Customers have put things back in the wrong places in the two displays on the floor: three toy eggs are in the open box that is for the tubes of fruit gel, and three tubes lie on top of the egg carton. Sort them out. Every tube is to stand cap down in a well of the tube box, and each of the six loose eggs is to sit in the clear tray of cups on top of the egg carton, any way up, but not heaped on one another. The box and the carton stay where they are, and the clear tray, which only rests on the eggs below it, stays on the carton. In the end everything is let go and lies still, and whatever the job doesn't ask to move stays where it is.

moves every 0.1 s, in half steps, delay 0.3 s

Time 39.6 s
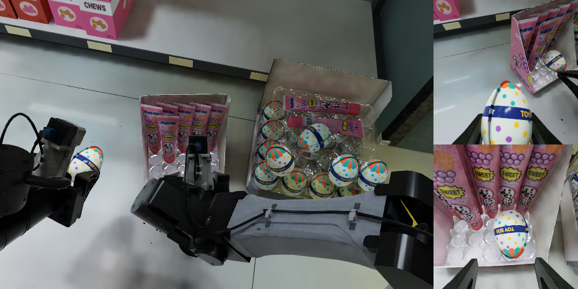C559 R505660329500560580600495504062 L460641321534557574590501457049

R504484504502502506500
R504490502
R502498500
hold
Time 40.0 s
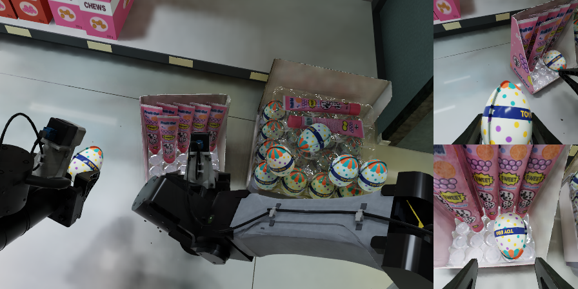C559 R505658330499559581600498503062 L460641321534557574590501457049

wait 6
R505510522502500498500
R507518545504502500500
R508528561
R508548561499498488500
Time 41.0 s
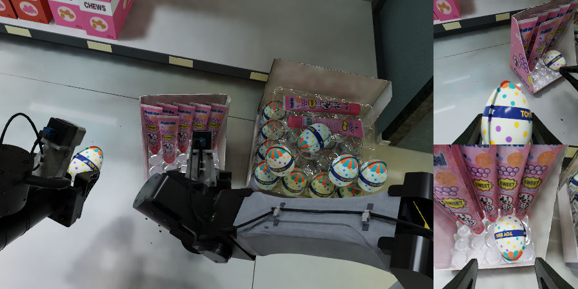C559 R505657330499559581600499502062 L460641321534557574590501457049

R506560540495494484500
R501560524493492484500
R495550510495492488500
R496550506497494490500
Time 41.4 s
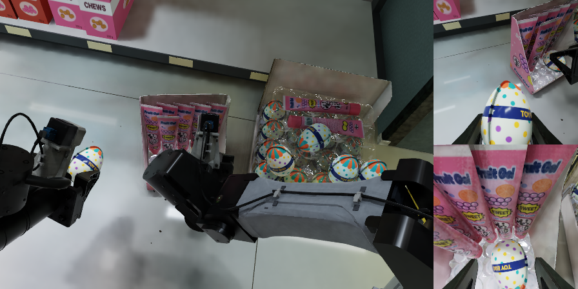C559 R506658340499556583600505498062 L460641321534557574590501457049

R498542502496494492500
R502536500497496490500
R506532498497496490500
R504530498497496490500
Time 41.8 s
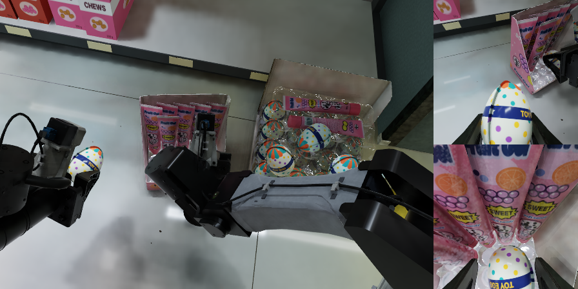C559 R506662343498557582600503500062 L460641321534557574590501457049

R506530498497498490500
R506530496497498490500
R504524498496498492500
R502512498
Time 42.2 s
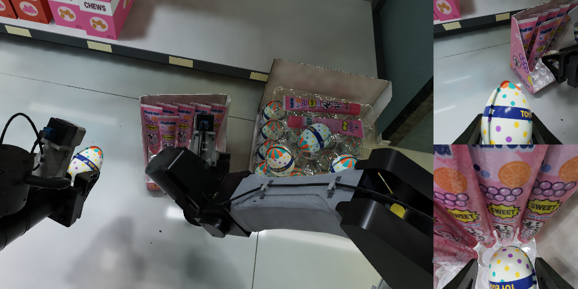C559 R505663343498557582600503501062 L460641321534557574590501457049

R500504500500500498495
R500502500500500500495
R500502500500500500490
R500500500500500500490
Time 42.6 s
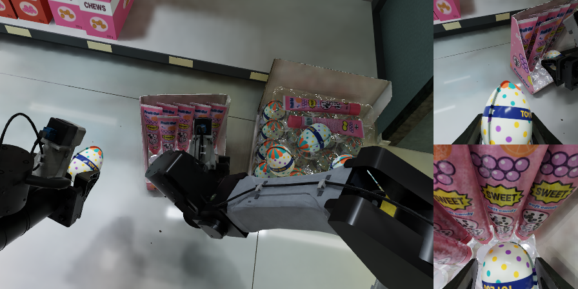C559 R506666343500558581600499501062 L460641321534557574590501457049

R500500500500500500490
R500500500500500500490
R500500500500500500490
R500500500500500500495
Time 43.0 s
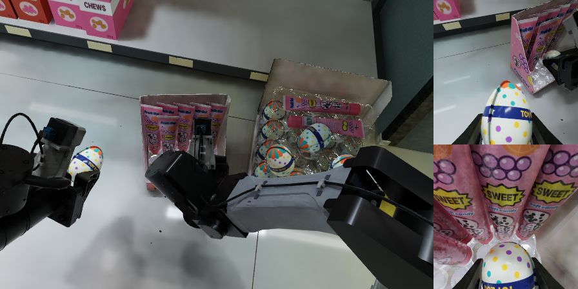C559 R506666343500558581600499502049 L460641321534557574590501457049

R500500500500500500495
R500474496500500500495
R500446492500500500505
R507402484492496502500
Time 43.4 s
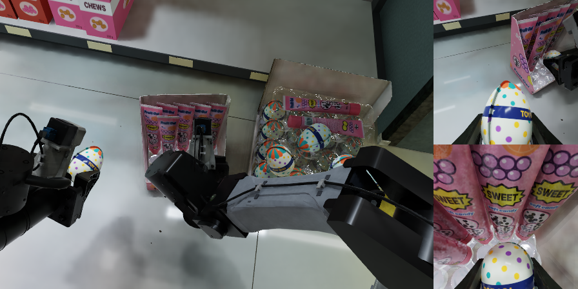C559 R506666343500558581600499502048 L460641321534557574590501457049

R507364480488492507500
R497328482487486519500
R484358497494490526500
R489364491491488523500
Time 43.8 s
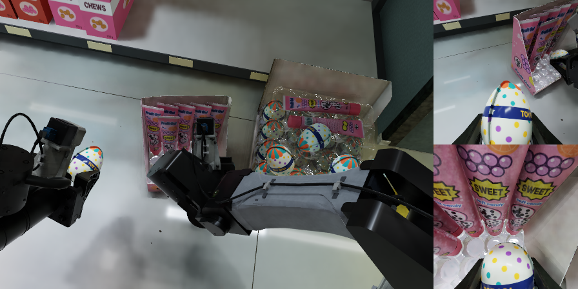C559 R511663339504564577599489503048 L460641321534557574590501457049

R511374481477484513500
R524350475471480514500
R539346484473476520500
R555366485471472518500
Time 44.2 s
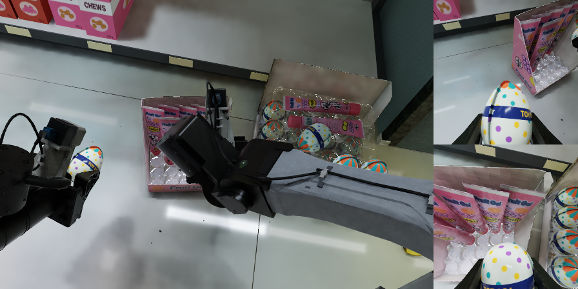C559 R513645337500572570599492508048 L460641321534557574590501457049

R567416488469470512500
R561450492473470510500
R559468492475468509500
R531468490487472509500
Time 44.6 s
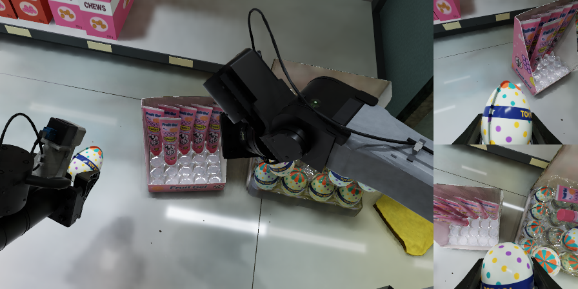C559 R525627335496584554599496515048 L460641321534557574590501457049

R530466496491474509500
R542472497492474507500
R564478502488476505500
R542476501494478506500
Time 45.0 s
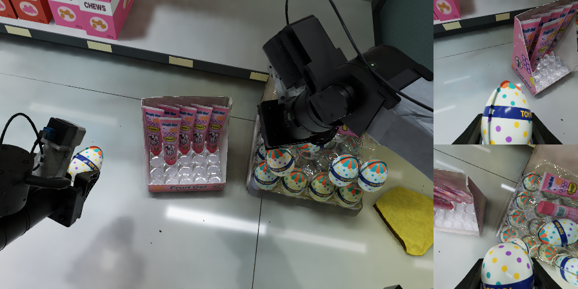C559 R537628335491592537597499525048 L460641321534557574590501457049

R540478500494476506500
R546482503492476504500
R564490508488476501500
R542490509492478504500
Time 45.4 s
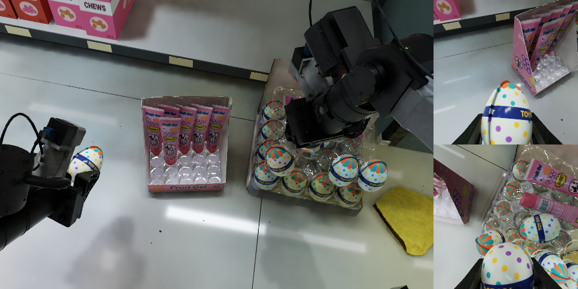C559 R548629336491596528596500530048 L460641321534557574590501457049

R540494508490476503500
R548494509488476503500
R563498512486476501500
R543494511492480502500
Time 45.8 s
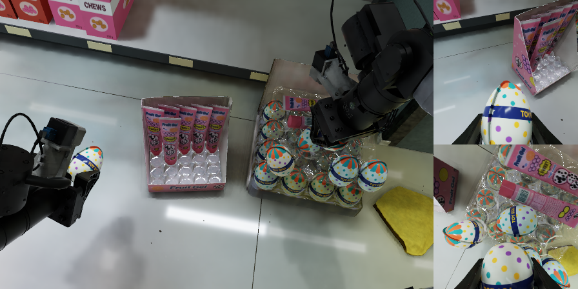C559 R560631336491598517593502537048 L460641321534557574590501457049

R541494513494478502500
R543492513494478502500
R549494513492482502500
R541494511492482502500
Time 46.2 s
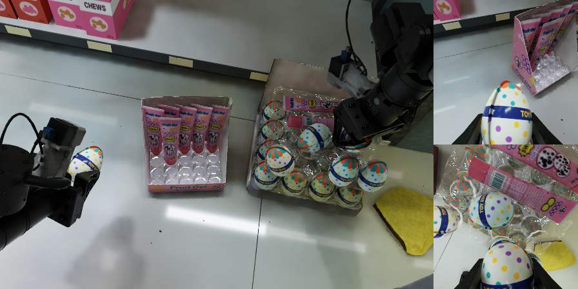C559 R570634337492599507591504541048 L460641321534557574590501457049

R529490510496484502500
R523488509500486500500
R521488509500488500500
R520486507500492500500
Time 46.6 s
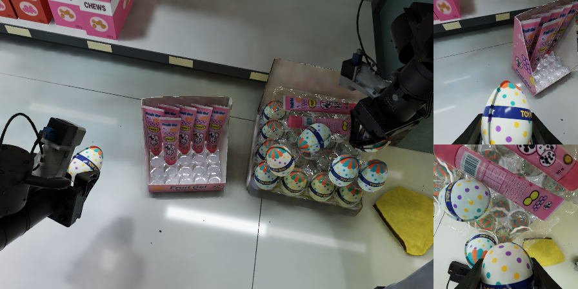C559 R579636338493600498588507547048 L460641321534557574590501457049

R518488507500492500500
R516488507500494498500
R516488507500494498500
R518488507500494498500
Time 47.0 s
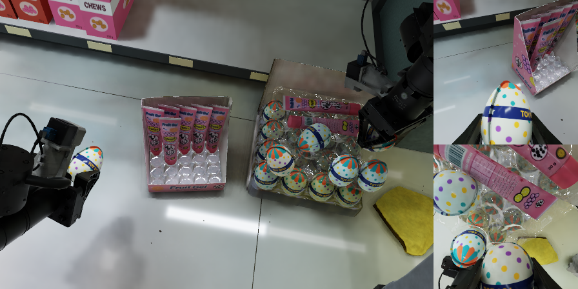C559 R582637339493600496586508550048 L460641321535557574590501457049

R514486505
R508484504
R502482504
R500484504
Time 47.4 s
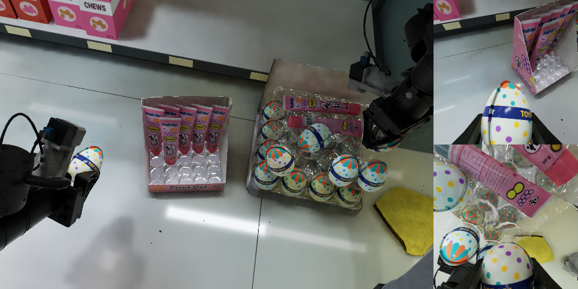C559 R586638339494600493585509552048 L460641321535557574590501457049

R500484504
R500484504
R500486504
R500492502
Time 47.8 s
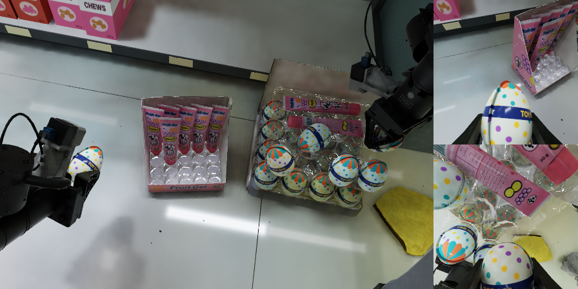C559 R586637339494600493584509553048 L460641321535557574590501457049

R500496500
hold
hold
R500514500498500500500
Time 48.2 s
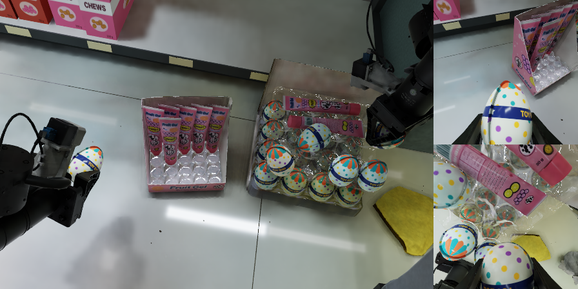C559 R586636340494600495584508553048 L460641321534557574590501457049

R500532500496498498500
R500552496
R498570492492498500500
R497564488492498500500
R497554488494498500500
R497538490
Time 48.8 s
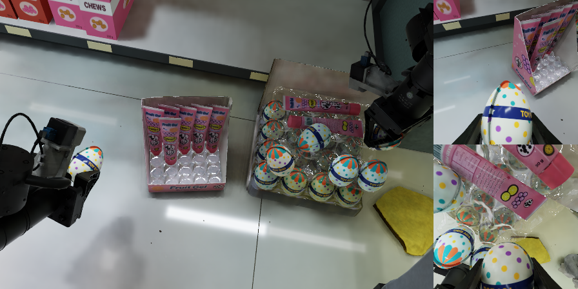C559 R586641340495600494584508553048 L460641321535557574590501457049

R497524490
R496516492
R496516494
R496516494496498500514
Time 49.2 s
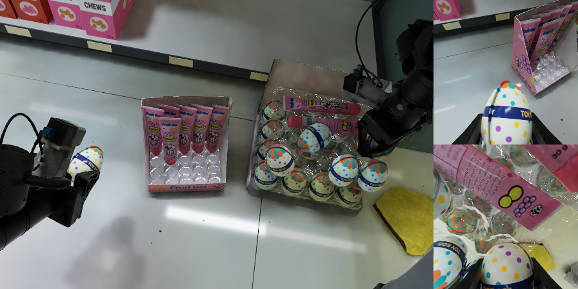C559 R586645340494600493584508554048 L460641321535557574590501457049

R496516494496498500511
R496514494496498500505
R498510496
R500506498
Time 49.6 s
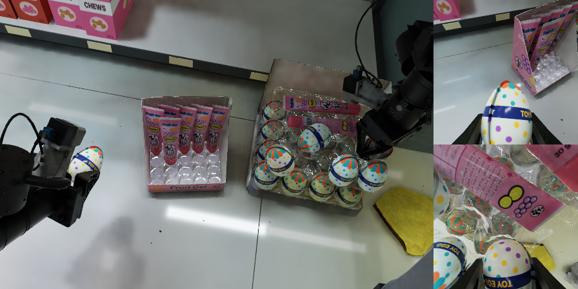C559 R586646339494600493584508554056 L460641321535557574590501457049

hold
R500478502500492498500
R502450504502484496500
R495428524506472492500
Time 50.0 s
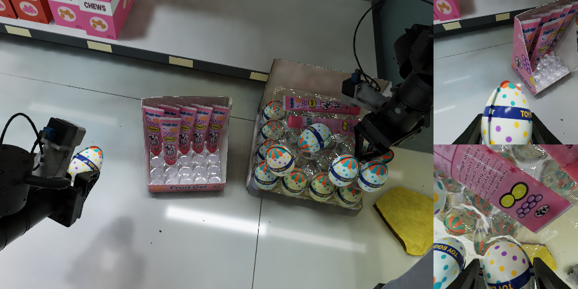C559 R586647339495600492584509554058 L460641321535557574590501457049

R483416543511464491500
R462438558511458489500
R452460565509458489500
R457476553505466490500
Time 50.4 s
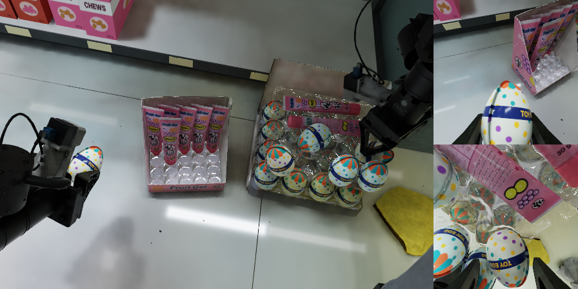C559 R586639341498600492578507562058 L460641321535557574590501457049

R461480552505464490500
R463480552507462490500
R471480540506470492500
R476486533506466492495
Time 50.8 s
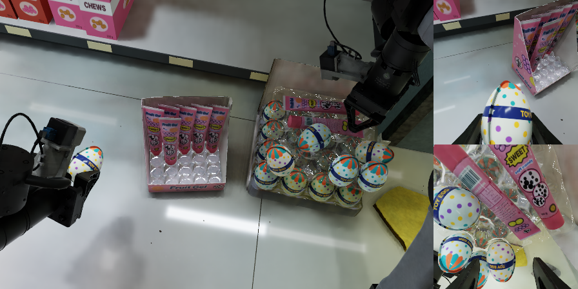C559 R579636349503600494565502576058 L460641321535557574590501457049

R480488531507462490495
R478492537509454489490
R478494535507454488490
R484492529507464490490
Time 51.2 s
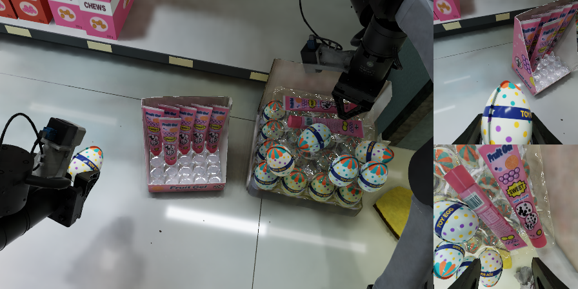C559 R574635356508600497551498586055 L460641321535557574590501457049

R488490527506468492495
R488488525508472495500
R488490525508474495500
R487490523506474494500
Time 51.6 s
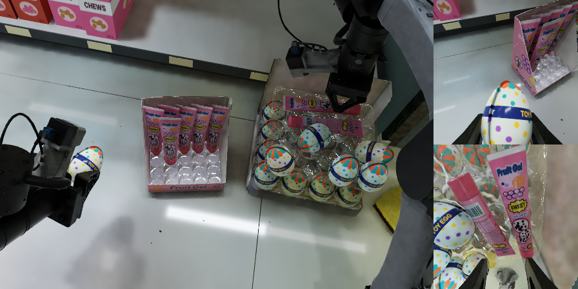C559 R571636359513599500532496595042 L460641321535557574590501457049

R487492523506474494500
R484492525506474494500
R489490519506480496500
R491488515506488498500
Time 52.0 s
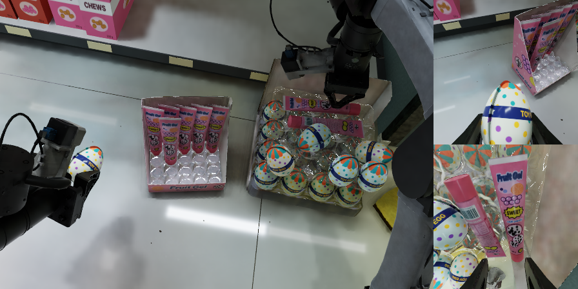C559 R570636362515599504518494598041 L460641321535557574590501457049

R493486512506494498500
R493488510506496498500
R493486510506496500500
R493488510
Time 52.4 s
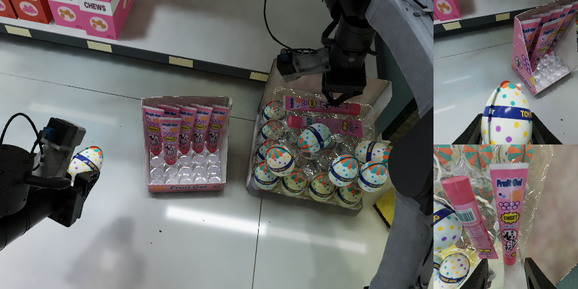C559 R569637364516599505511493599041 L460641321535557574590501457049

R494488508
R496494504
hold
hold
